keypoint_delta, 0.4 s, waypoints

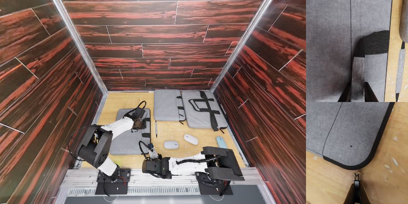R -17 785 136, -34 83 44, 90 15 41, 9. L -88 757 361, 19 94 29, 98 -21 2, 19. Camera 801, 0 78 63, 100 1 0

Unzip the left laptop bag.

R541501521484498478458491483 L497505498480506497517498497
